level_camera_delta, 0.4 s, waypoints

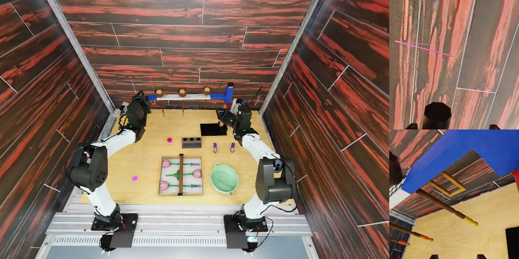R 151 598 609, -48 26 84, 69 71 17, 29. L -266 543 666, -10 -9 99, -16 -98 -10, 53. Camera 859, 2 78 63, 100 -2 0

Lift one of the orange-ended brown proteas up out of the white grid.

R452499500523495491501 L509513443498504517476
